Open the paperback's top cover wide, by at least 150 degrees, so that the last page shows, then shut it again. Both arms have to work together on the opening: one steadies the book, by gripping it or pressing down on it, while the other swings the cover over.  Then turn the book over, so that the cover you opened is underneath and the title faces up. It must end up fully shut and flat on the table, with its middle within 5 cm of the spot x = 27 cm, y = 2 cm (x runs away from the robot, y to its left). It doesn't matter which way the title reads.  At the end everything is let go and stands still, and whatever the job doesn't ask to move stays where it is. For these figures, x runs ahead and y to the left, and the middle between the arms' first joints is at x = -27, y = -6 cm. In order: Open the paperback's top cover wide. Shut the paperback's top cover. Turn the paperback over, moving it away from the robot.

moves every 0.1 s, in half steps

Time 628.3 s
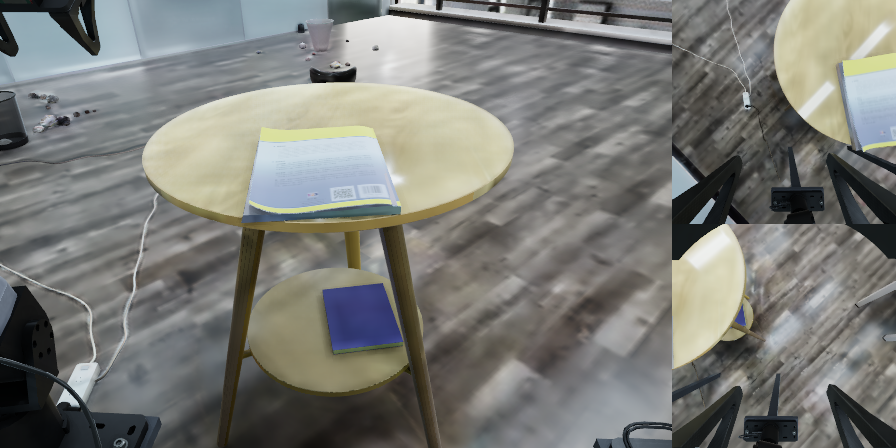C532 R596528377504588548600497496093 L421526389501588548600503492092

L521508497500498488494
L540516492499494476494
L570526487498490458487
L595520484504490446490
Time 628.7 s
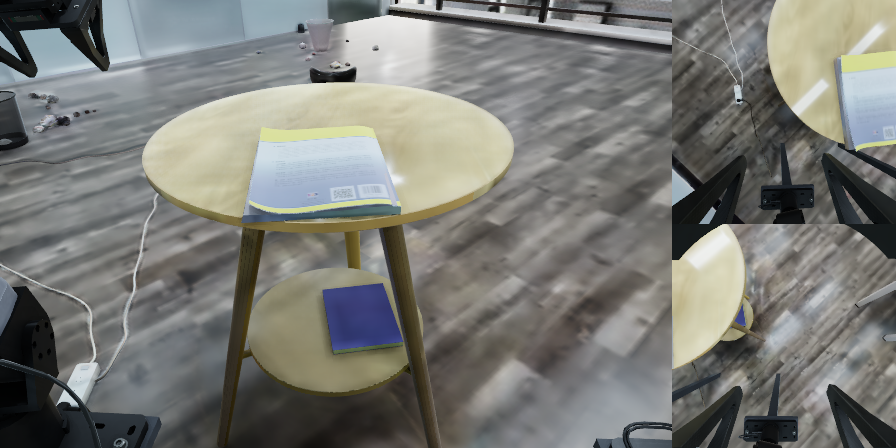C532 R596528377504588548600497496093 L425532388508590544600494496080

L615520482508486432484
L627520485508482423488
L634526490507480414482
L637526496507478410488
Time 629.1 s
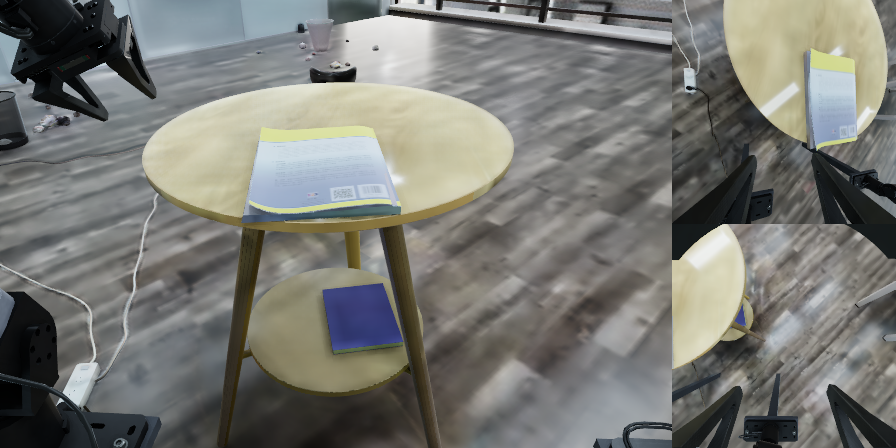C532 R596528377504588548600497496093 L442542383532584544593462505058

L632528505507478410482
L629524513508478408488
L615518523510480412484
L602514529513480416490
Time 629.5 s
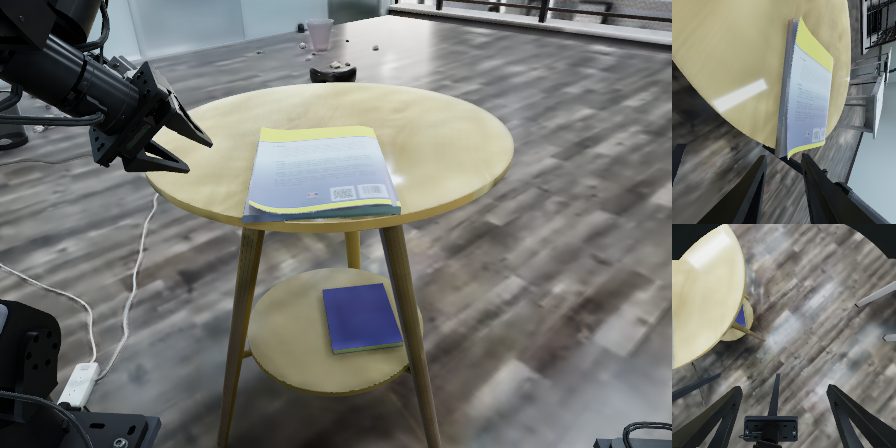C532 R596528377504588548600497496093 L458557380555570546571432518036

L581500537515482427489
L566490537518486433494
L544464535519492451500
L532448525520498465500
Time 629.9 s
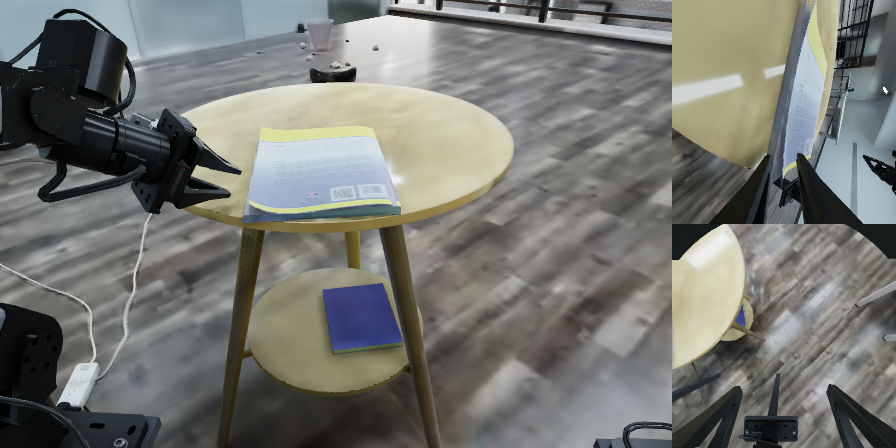C532 R596528377504588548600497496093 L465564383565555553550417525029

L524440518519502477500
L520452510517506485500
L517464503512506489500
L515470498510508492500
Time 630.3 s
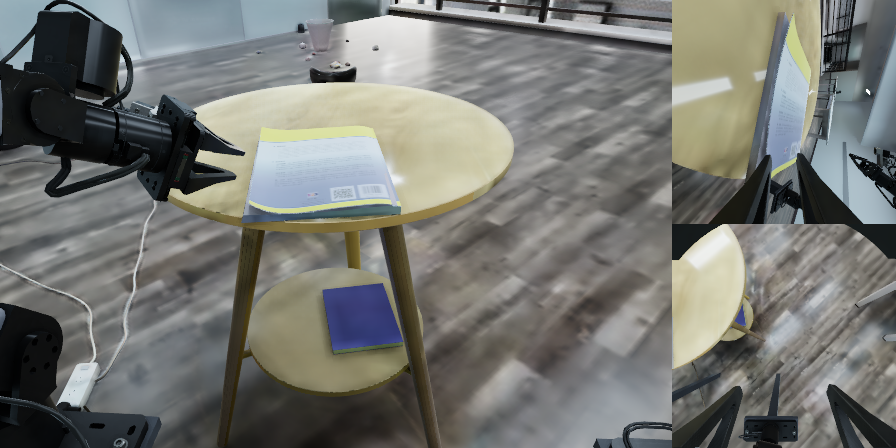C532 R596528377504588548600497496093 L466560386567548556545413521029

L512478496507506493500
L509484496505504496500
L504488498
L501496498
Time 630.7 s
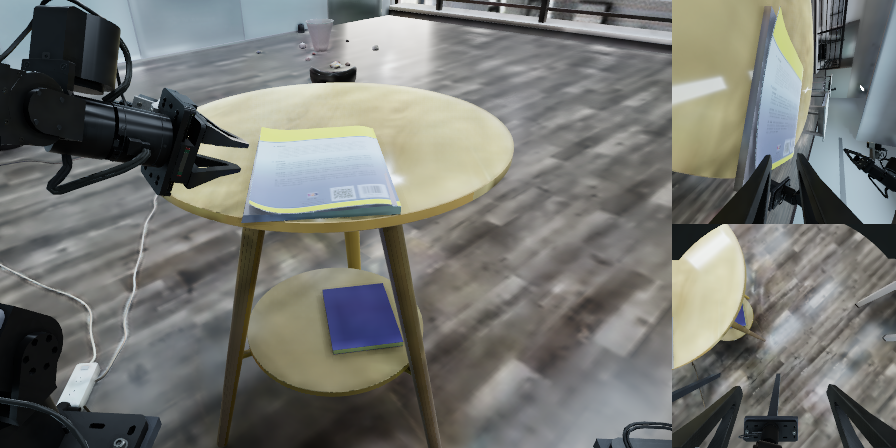C532 R596528377504588548600497496093 L468557385570545555543412517029

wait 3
L506508499500502500500
L515514495500504500500
L515528495500506500500
L508544498499506502500
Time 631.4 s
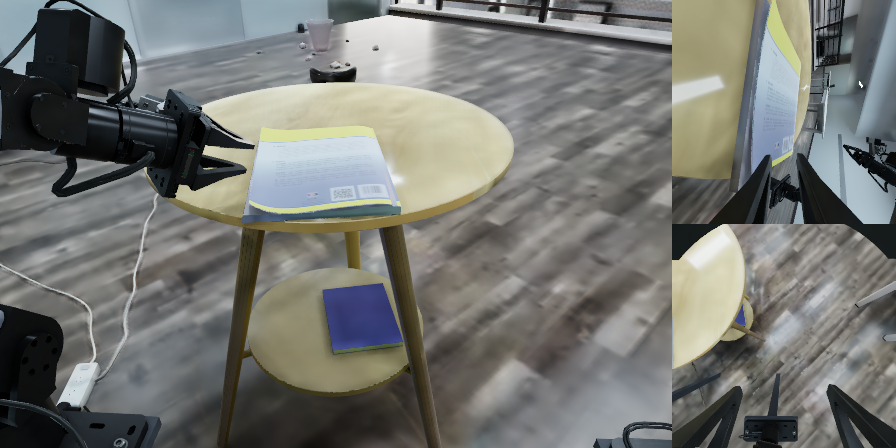C532 R596528377504588548600497496093 L470558384572544554543411515029

L499540502
L498526503
L498512503
L498510503
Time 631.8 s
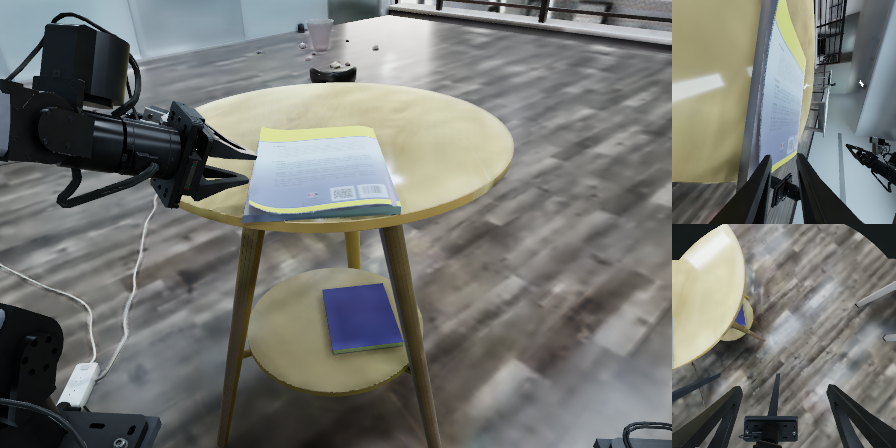C532 R596528377504588548600497496093 L470561384572544553543411515029

L498514503
L498514503
L497514501
L497512501
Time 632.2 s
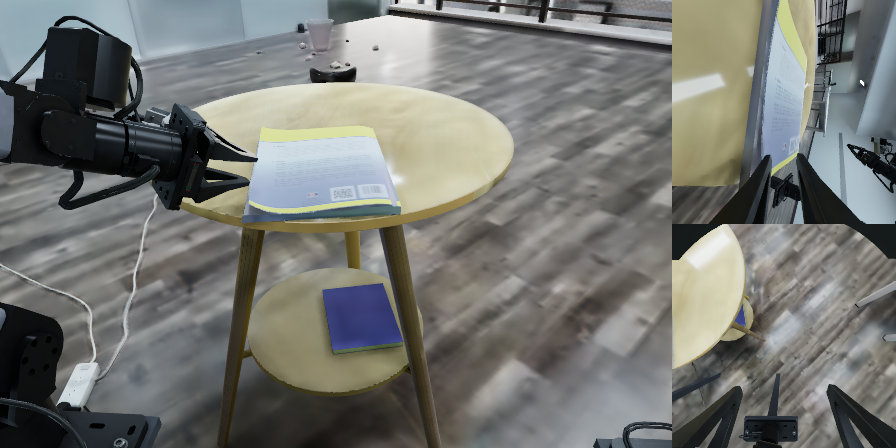C532 R596528377504588548600497496093 L470562384572545552544411515029

L497506501
L499504502
hold
hold
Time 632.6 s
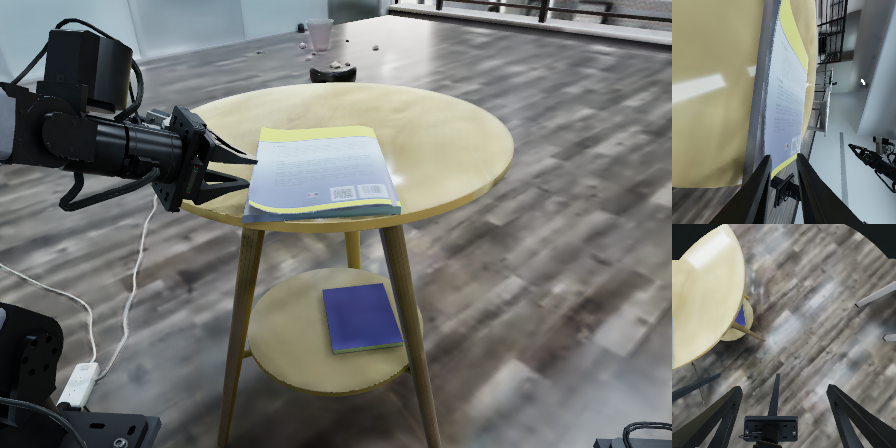C532 R596528377504588548600497496093 L470562384572545552544412515029

L494504501
L492508502
L493514500
L498518499
L501516498
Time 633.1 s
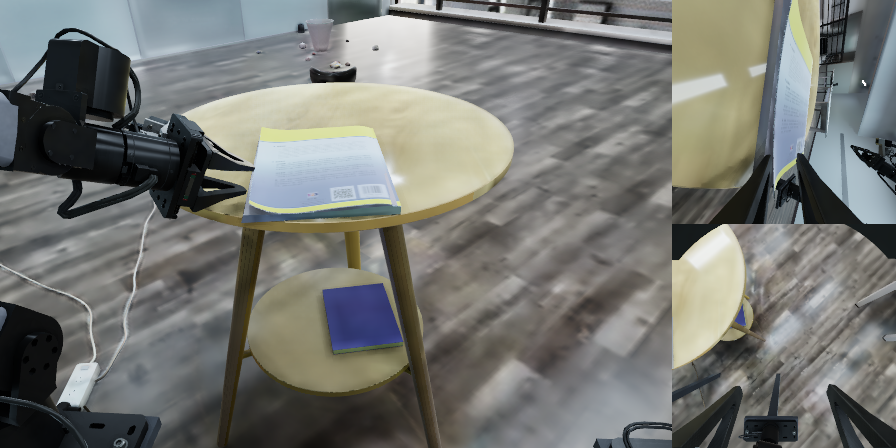C532 R596528377504588548600497496093 L469565384572546552545412516029

L502514501
L502510501
L502514501
L500514500
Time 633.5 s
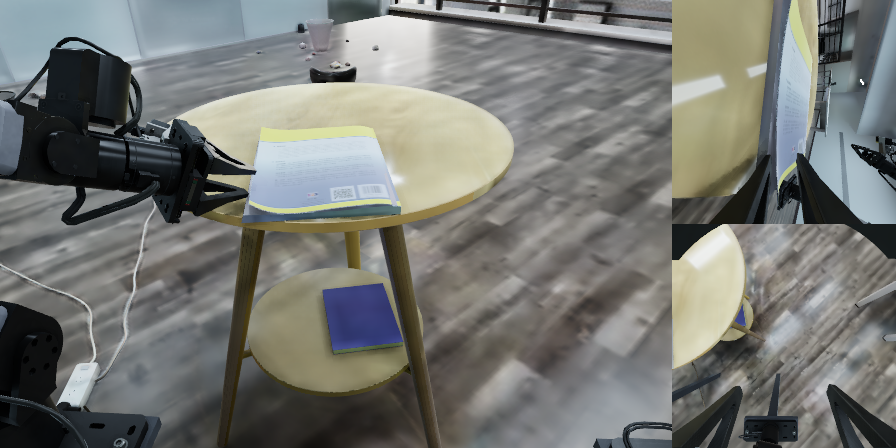C532 R596528377504588548600497496093 L469566385573544553544411513028

L499514497
L498514496
L498514496493500503500
L498514496493500503500
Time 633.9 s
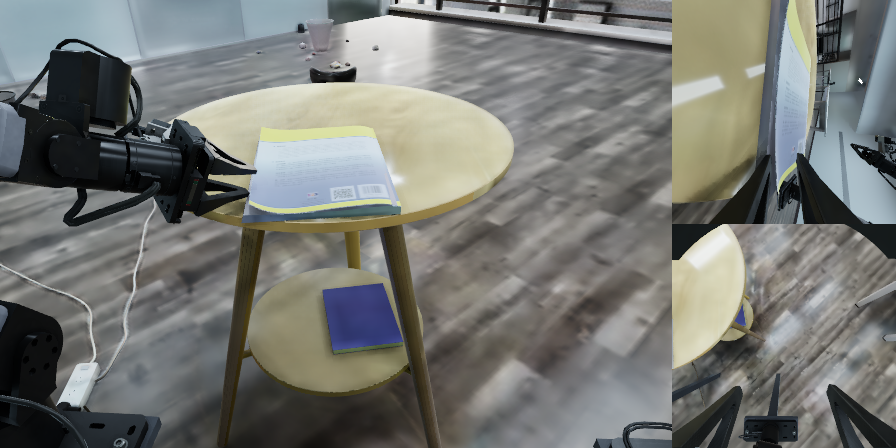C532 R596528377504588548600497496093 L470566385573543553544411512028

L498514496493500503500
L498514496493498503500
L498514496493498503500
L498514496493498503500
L498514496493498503500
L498512496494498501500
L498512496494498501500
L495512497494498501500
L497512498494498501500
L498510496494498501500
L499510494
L498508496
L498510496
L498510496
L498508496
L498508496
L498510496
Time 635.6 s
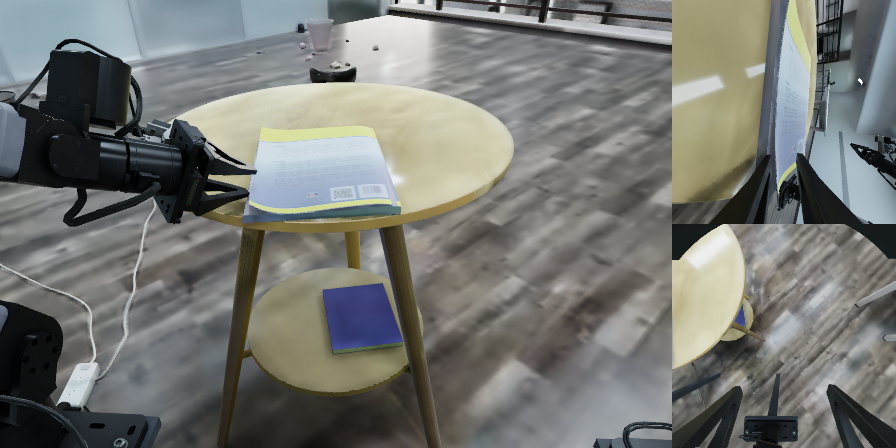C532 R596528377504588548600497496093 L470566385573543553543411513028

L498510496
L498508496
R487500494503498499500 L502508504
R471502489507494497500 L509508513
R447504479514488497495 L513504517
R428494471523486493495 L517500525
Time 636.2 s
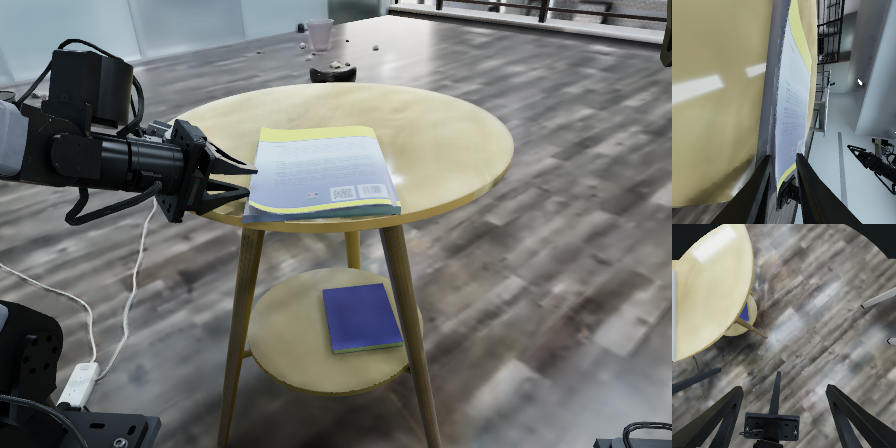C532 R590532375501588547600497503090 L470566386573543553543411514027

R421486467530488493494 L520498529
R423484473533490492500 L521498530
R450486485527498495500 L517498525
R454490490527500495500 L512498519
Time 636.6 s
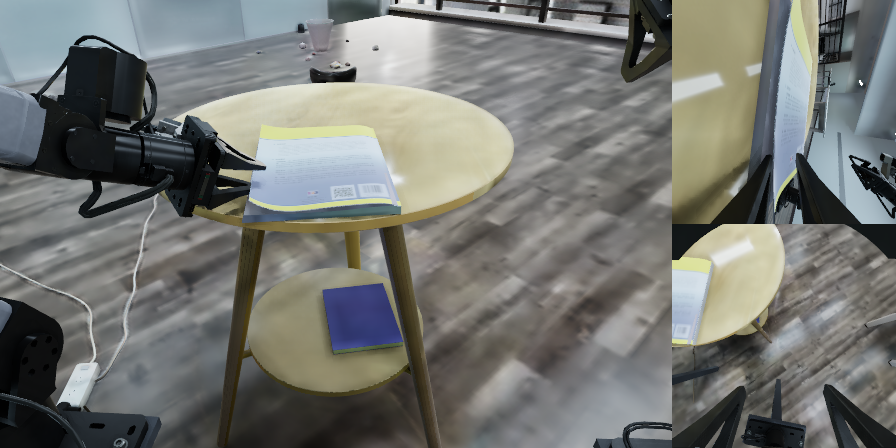C532 R577532369497582556599493515085 L472566388573544552543411515027

R450494490527500495500 L508496514
R433498482529496495493 L508480514
R432492481533498497493 L508464514
R458486492531506500500 L508460514
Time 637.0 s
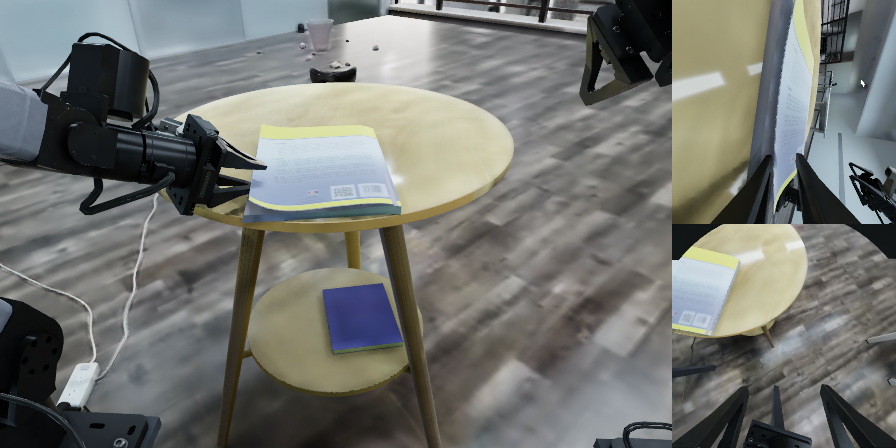C532 R563535364492578562596488526079 L472566388573546551543412518027

R460486496531508500500 L512450515512504503489
R455490496532508501500 L517442515522506502489
R458490495529506502500 L518436516528508501494
R458490495531506503493 L531428522533512500491
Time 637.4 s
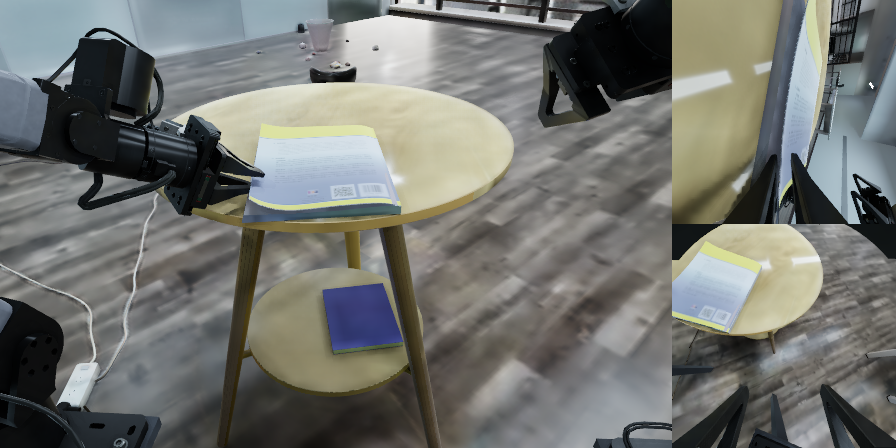C532 R554537360490573567593483532079 L472567388570550550546414521017

R455486496533508504493 L541424526539512498491
R460486496530506505500 L543418529538512496500
R455490496530506505500 L537420531536512495490
R452494498530506505500 L531418529534510491490
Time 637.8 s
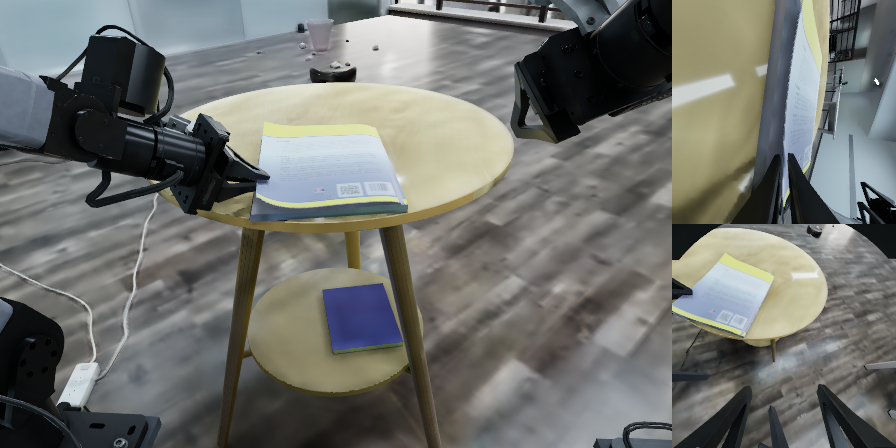C532 R544538357487565575591478535072 L474567388569551551550415517010

R433502491531500503493 L528422527532510490491
R427504492533498504493 L526426526528508489492
R448498500527504505500 L525426525528508489492
R448496500529502506500 L521422516528506489492
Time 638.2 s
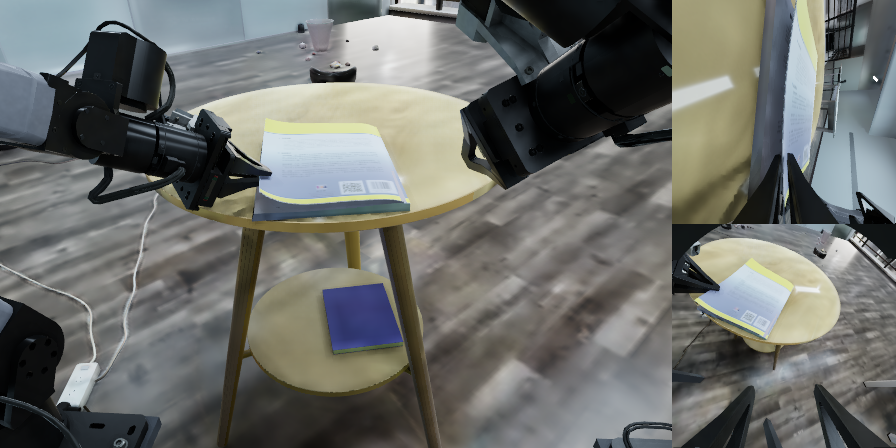C532 R533542354483559579587472541065 L475566389570550551551415515009

R443494497531500507500 L514424504525502490492
R448494496526500507500 L507438497520498491493
R441500496527498505493 L495450478515494491494
R437500496528498508493 L485468460509490494500
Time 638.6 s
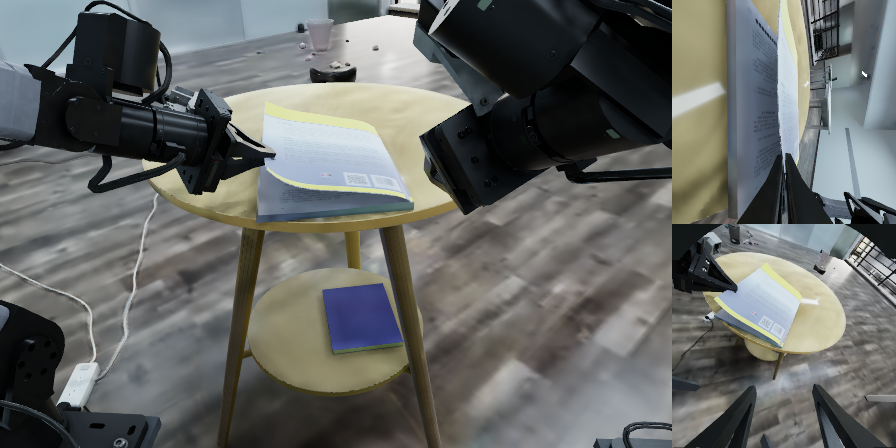C532 R523545351478551583584467542061 L477558387572543554548412505004

R447500495526498507500 L482480461505488496500
R440502493526496504500 L477492450501486498500
R434500492528494504500 L479498444503486499498
R423506487532490501493 L475502435503486499498
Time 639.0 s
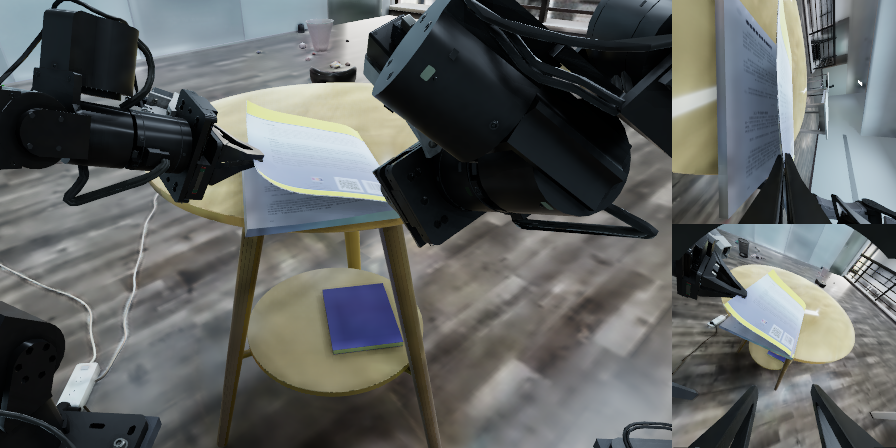C532 R512549349473544586582463545057 L474556379569541559546412508003

R417512486533488500493 L473502434502486501498
R437500491527492503500 L479502451502490501498
R442492494525494506500 L482504465502492501498
R449488494524494508500 L487504475503494502498
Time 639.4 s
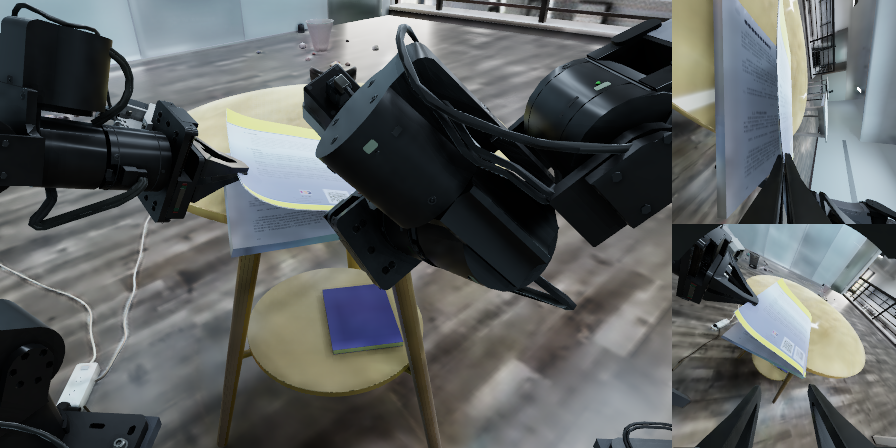C532 R501553347467536587577457547052 L471555371566541563545411510003

R450496492523494505500 L489500479504496500498
R464496494519496503500 L492500483
R470492495517498503495 L496494491503500507498
R476490497516500505495 L502490497501502513498
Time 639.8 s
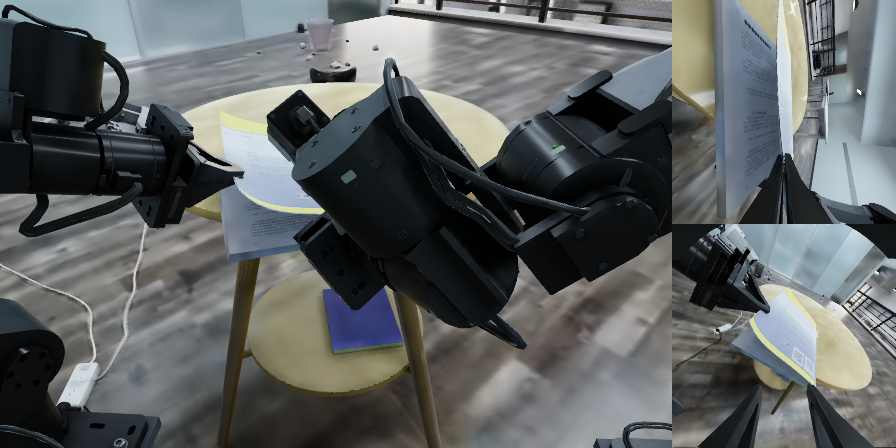C532 R495554345462530588574454548049 L471555369565542564546412511003

R477494495514500504500 L504486498499504516498
R486496496511502502500 L504488498500504514498
R492492497509502501500 L504490498500506514498
R498490499508504503500 L505490496499506516498
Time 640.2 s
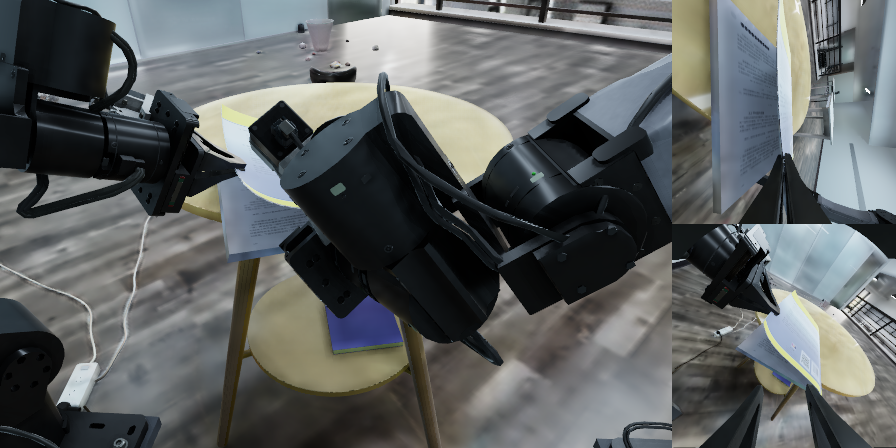C532 R492555345461528588574452548048 L471553369563546563550414512003

R500490500508504503500 L507486497499506516498
R503492499506504501500 L507486497498508518498
R504494500506506501500 L505492496499508516498
R506498499504504500500 L503496495500508512514
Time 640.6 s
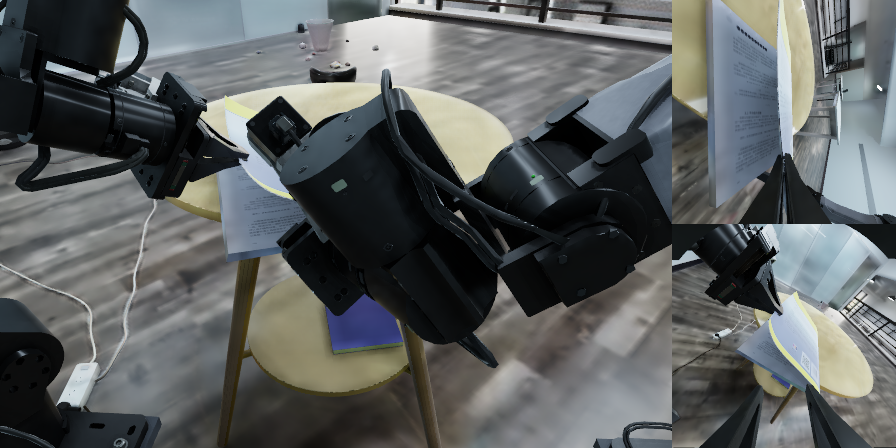C532 R492554345461526588574452547048 L472551370560551561556418514004

R504498500 L501500494502506508508
L501498494502506504505
L508474503512506496500
L510462506515504491500
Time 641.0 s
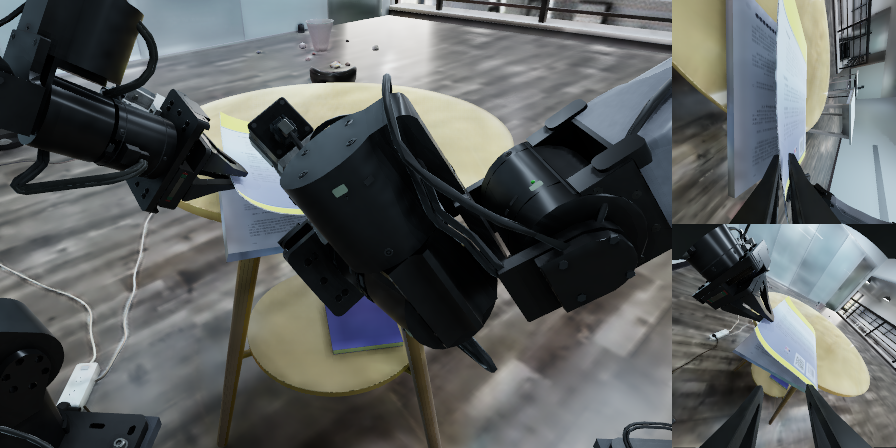C532 R492554345462525589575452545048 L471556368557560557562424518011

L512460507516504489500
L511460509516504489500
L512462510514502490500
L512466510513502491500
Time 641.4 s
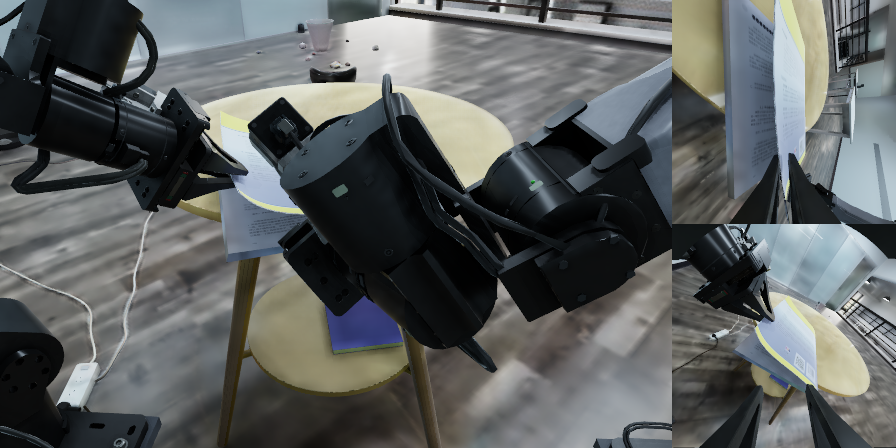C532 R492554345462524589575452545048 L471555368557558557562423516011

L511468509511502490500
L507474507509500494500
L504480505506500494500
L501488503
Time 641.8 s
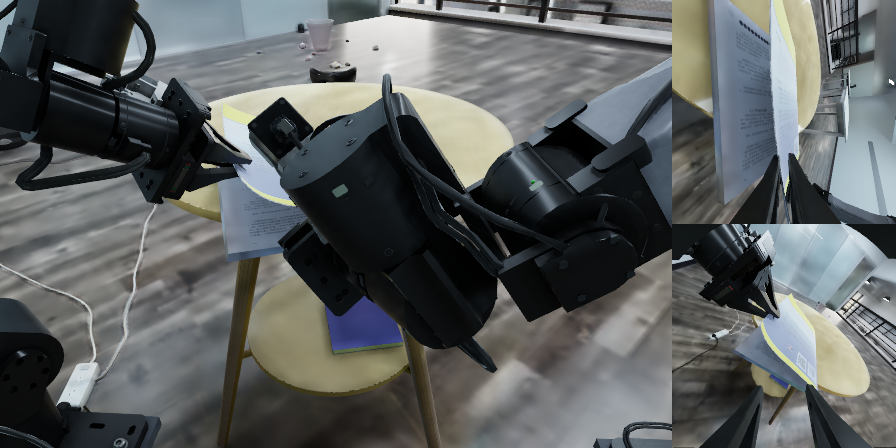C532 R492554345462524589575452545048 L472553369559555559560421513011

L500492500
hold
hold
hold
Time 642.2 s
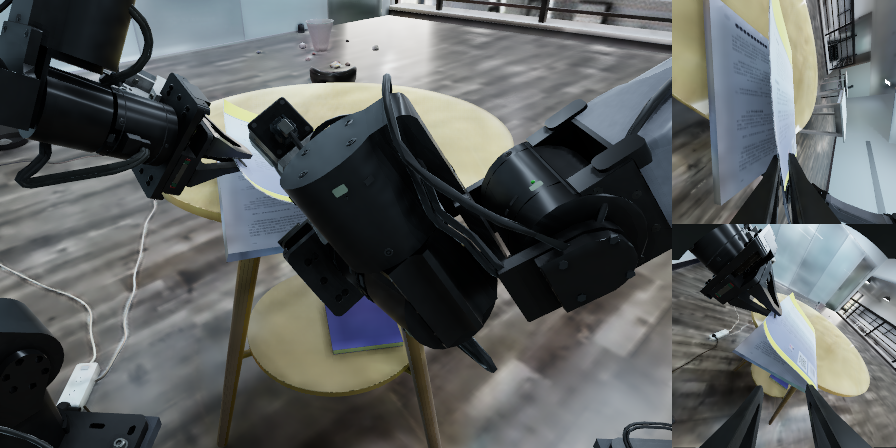C532 R492554345462524589575452545048 L473551369560553560559420512011

L498504499
L498504499
L498504499
L498504499
L498504499
L498504499
L498504499
R500512512512496477500 L498504499
R501522524526494455500 L498504499
R501532536535492437500 L498504499
R500534545542492429500 L498504499
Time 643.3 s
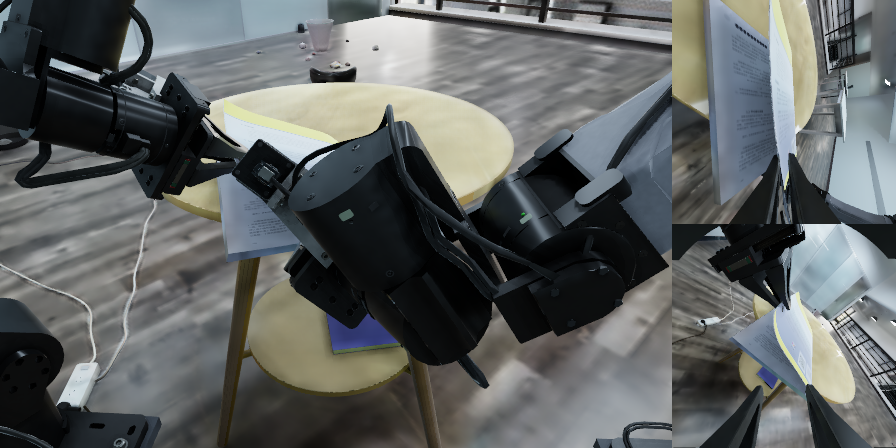C532 R493557346462523590563436543048 L473551369560553560559420512011

R499526551546492427500 L498504499
R497518550547490428500 L498504499
R492502542534492453500
R487488536522496476500
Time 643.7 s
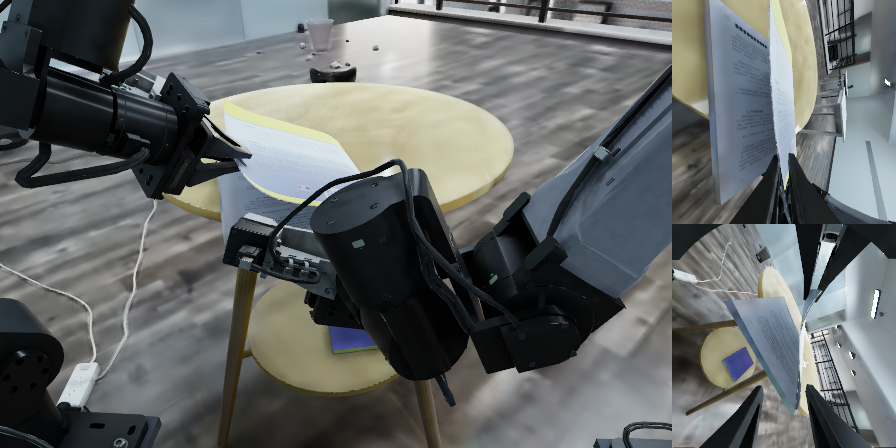C532 R493564353466518593529409528048 L473551369560553560559420512011

R482478540510498495494 L500504500
R479484548506498501494
R477488556502498504493 L500504500
R471484557503496507500
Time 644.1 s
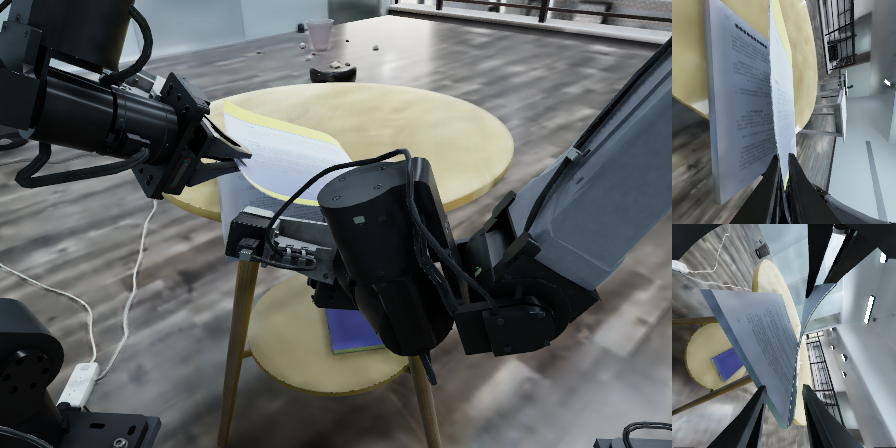C532 R493565359468517593525407525039 L473551369560553560559420512011

R467480557501496510494
R465478556503496511500
R473476547500498512478 L500502500499500502508
R480474528500498512480 L500502500500500500508
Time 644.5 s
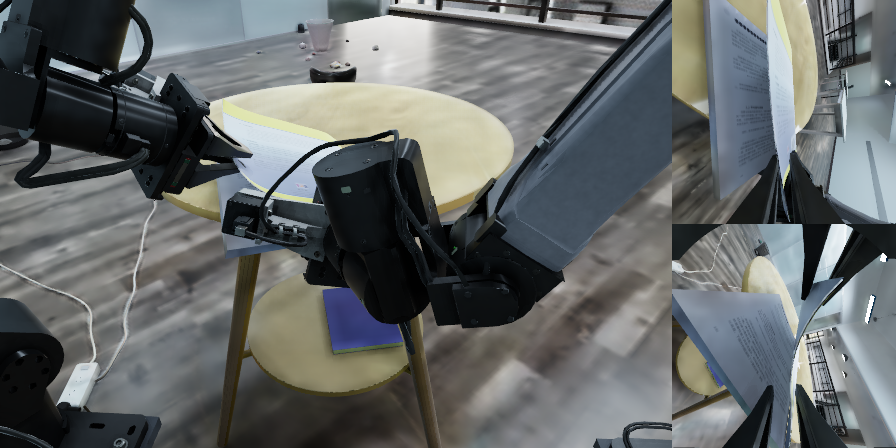C532 R491563366468516593526407525021 L473552369560554560559420512016

R483476513500496512489 L487490487500500500505
R485482509499496509500 L476472478
R486482510499496509500 L466464467
R488482511499498509500 L462456462
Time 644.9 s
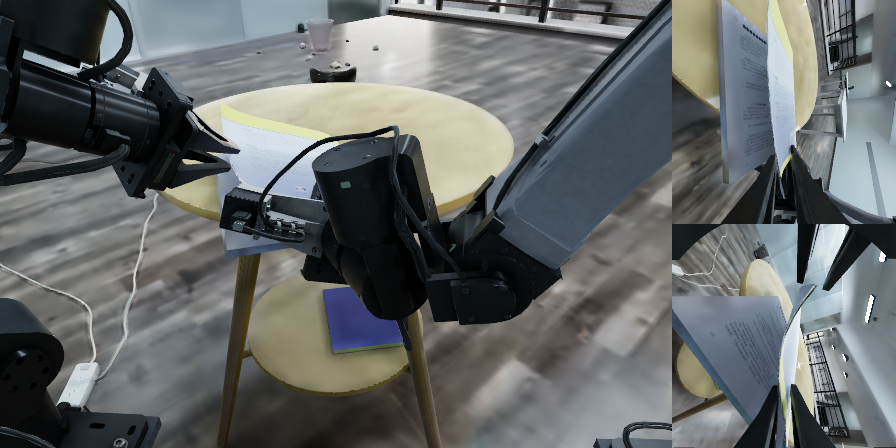C532 R490563366467516593527407525015 L470550367559554560559421513018

R488482511499498509500 L462500493495498497494
R491482511501500510500 L461554525486494496494
R491480511501500510500 L471598553479492496492
R493482507502502508500 L495612561478498493495
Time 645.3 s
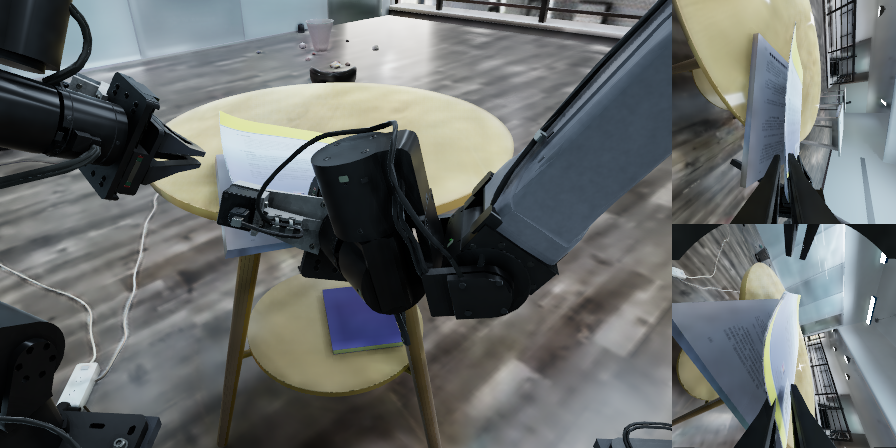C532 R489562367466516592527407526015 L460554371553555564554419525009

R495486504500500507500 L527590574484502488490
R499492502 L546566585493498484493
L541534566503500483500
L526514542510500485500
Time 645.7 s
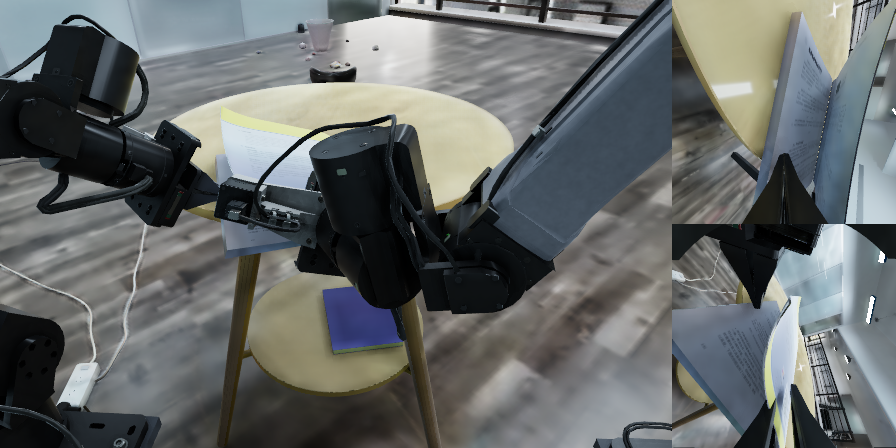C532 R489561367465516592528408526015 L463568381553562558551422536000

L517506518513502487500
L512510510511502490500
L510526504506502494500
L507532500503502495500
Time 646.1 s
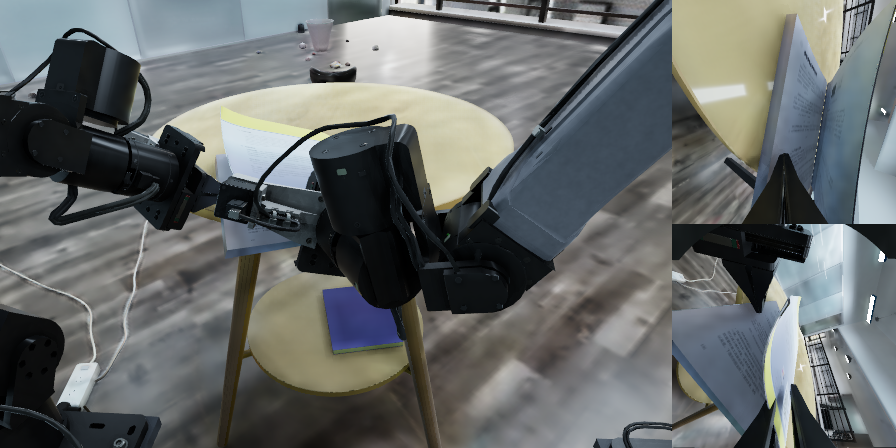C532 R489561367465516592529408527015 L464569383555557561549419533000

R506486501495504516500 L507526500
R512476503489506529500 L507524497
R523460505480508547500 L505524496
R532452509472510560500 L504524493
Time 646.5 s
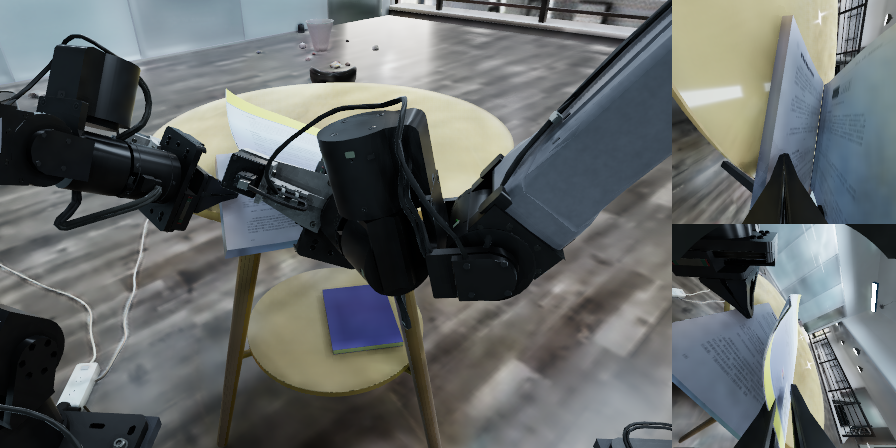C532 R491557368465515593544416530015 L464569384556555563547417530000

R543452510464514569500 L503524492
R549460509458514575500 L503524492
R553474510456514578500 L503524492494504501500
R560486509454516580500 L502522489493504503500
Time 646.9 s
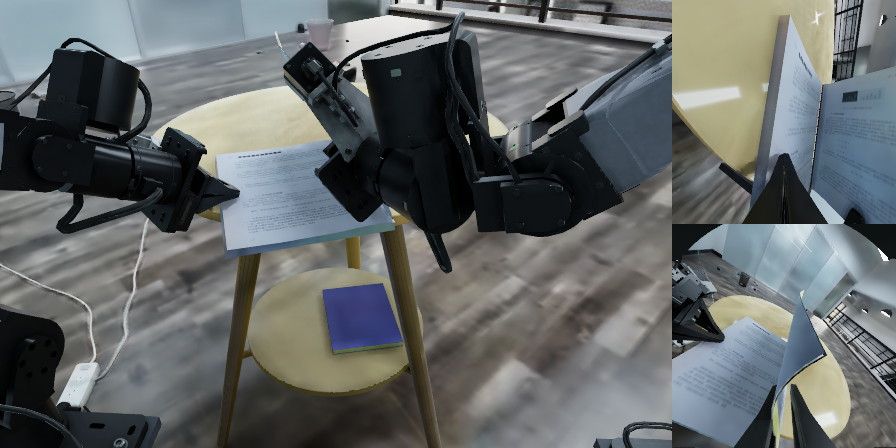C532 R499546372466516593577449537015 L465569384556553564546416529000

R563500509454516580500 L500518488493502503500
R566514508453516579500 L499518490493502503500
R568532508456514578500 L499518490493502503500
R572550505455514576500 L499518490493502503500
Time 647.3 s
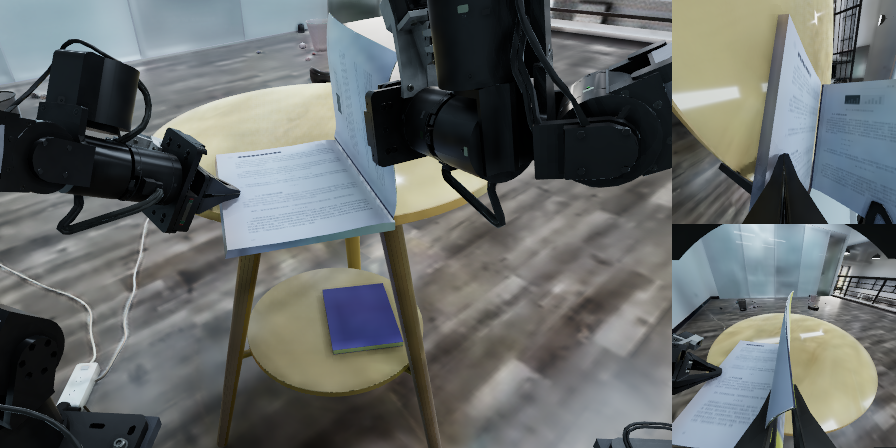C532 R511540375468516593594498533015 L465569384557552564546416528000

R571568504457512577500 L499518490493502503500
R566570504458512578500 L499516490493502503500
R559576504461512582500 L499516490493502503500
R552572504463510585500 L499516490493502503500
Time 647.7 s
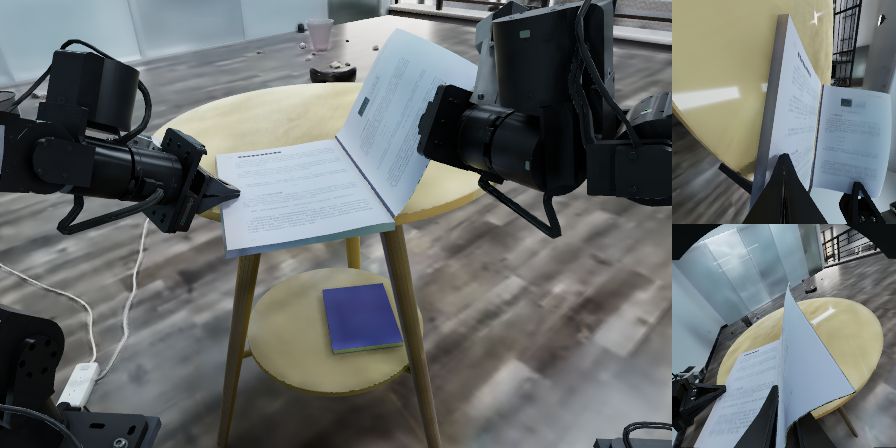C532 R524547378470520593589542519015 L465569384557552564546416528000

R544572502467510590500 L499514490495502504500
R538570500470510592500 L498514492495502504500
R527566498473508592500 L498514492495502504500
R522562499475508588500 L498514492495502504500
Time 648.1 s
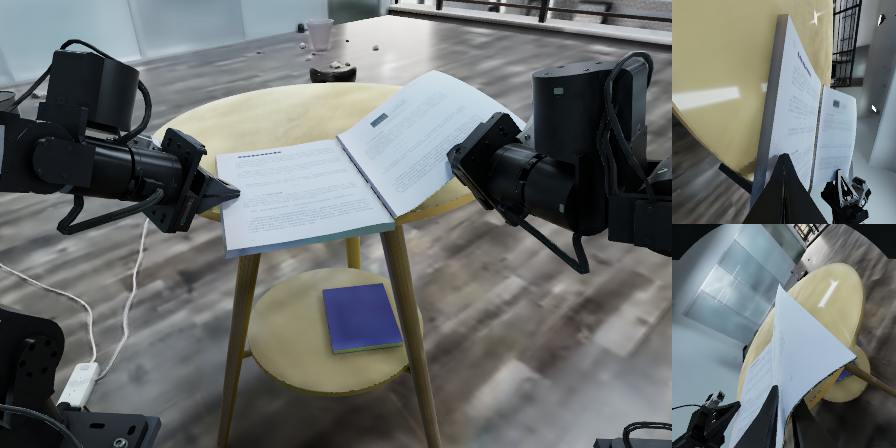C532 R533558380471520593562578503015 L465569384557552564546416528000

R510552499480504577500 L500514493
R504548498483504565500 L500514493
R496532495490500543500 L500514493494500501500
R493518493494498525500 L498514492494500501500
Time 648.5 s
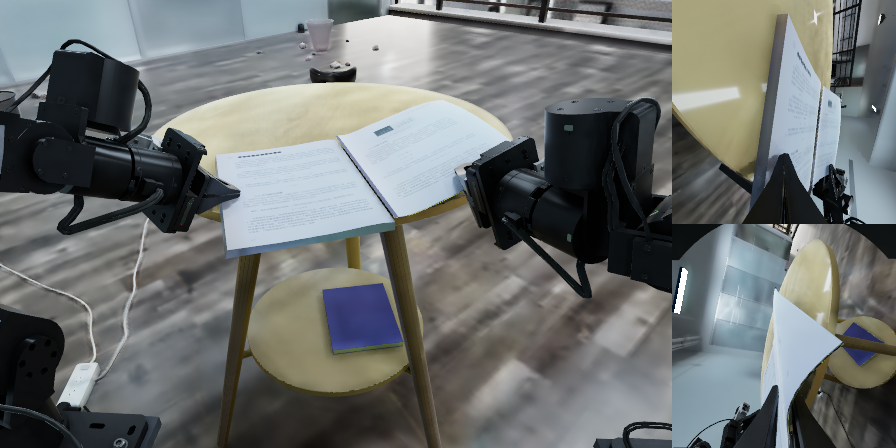C532 R535563380469518593535593494015 L465569384557552564546416528000

R494512494498496511500 L498514492494500501500
R497516493 L498514492494500501500
R498520492 L498514492493500503500
R498526492496496495500 L498514492493500503500
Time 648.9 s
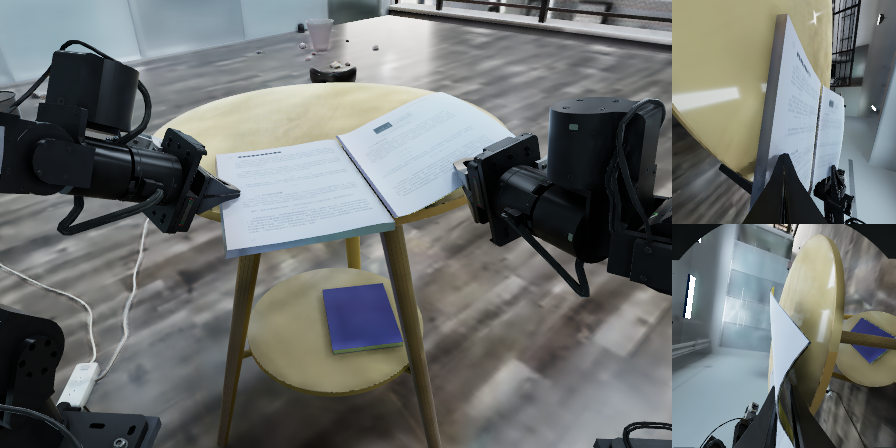C532 R534562380468516593530595495015 L465569384557552564546416527000

R500524493494496494500 L498514492493500503500
R499518494496498495500 L498514492493500503500
R498508496 L498514492493500503500
R499508497 L498514492493500503500
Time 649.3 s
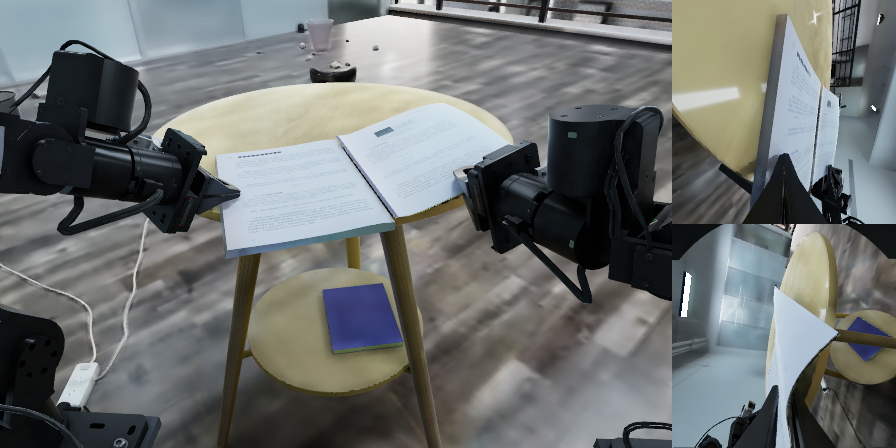C532 R534564380467517593531595493015 L465569384557552564546416527000

R501506498 L498514492493500503500
R500506500 L498514492493500503500
L498514492493500503500
L498514492493500503500
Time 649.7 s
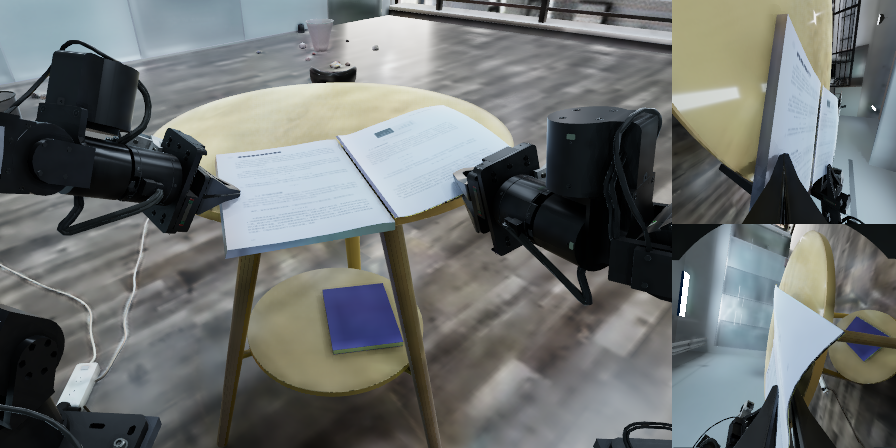C532 R534565380467518593532595493015 L465569384557552564546416527000

L498514492493500503500
L498514492493500503500
L498514492493500503500
R497488498504498486500 L498514492493500503500
R492478497508494472500 L498514492493500503500
R484460495515490450500 L500514493493500503500
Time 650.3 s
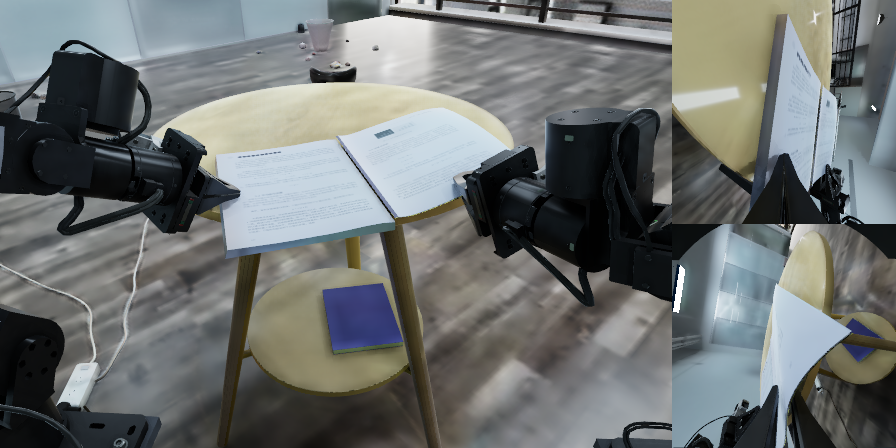C532 R534566379467520592536593493015 L465569384557552564546416527000

R474438496522488436500 L498514492493500503500
R463422495527484423500 L498514492493500503500
R459424493529484409500 L498514492493500503500
R457438490528486402500 L498514492493500503500
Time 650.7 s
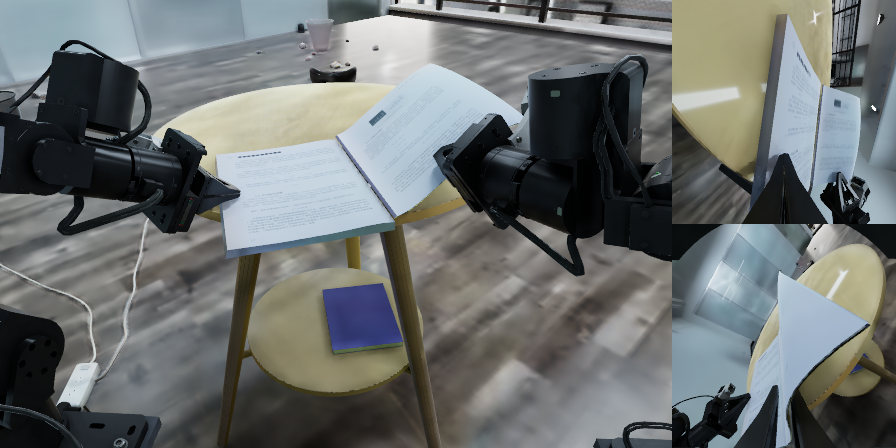C532 R527556378464520591566575510015 L465569384557552564546416527000

R456446487529486398500 L498514492493500503500
R452456486532486397500 L498514492493500503500
R451468488533486395500 L498514492493500503500
R448480489533488395500 L491498487500508512514
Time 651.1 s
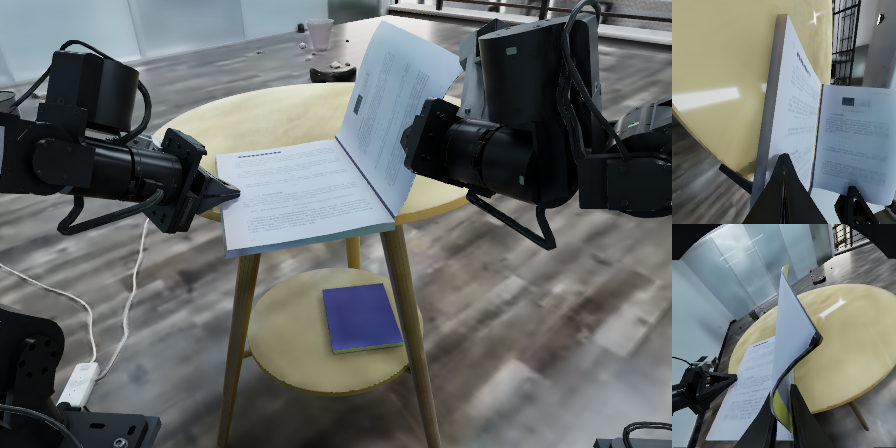C532 R516549375463522590589536528015 L465569384557552564547416527001

R448482489534488396500 L486482482509514520508
R446490488538486399500 L472462477519524533510
R446494488539486400500 L456452477523528545500
R447500490543486402500 L440426483535534553514
